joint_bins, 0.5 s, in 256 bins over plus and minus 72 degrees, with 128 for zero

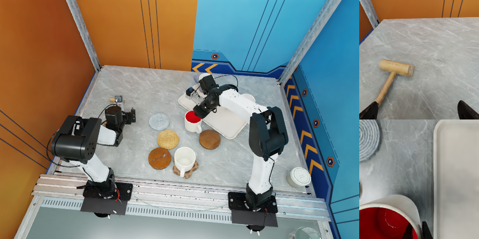R joints 30 112 87 -44 -10 -20, 379 -56 87, 23 33 -92, 79 -61 -2, 11. L joints -2 91 20 47 -10 0, 381 321 66, 91 14 -40, 12 -99 -7, 93. Camera -192 10 867, 56 2 -83, 8 -100 3

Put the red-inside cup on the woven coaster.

128 128 129 128 128 128 0 128 128 128 128 128 128 255
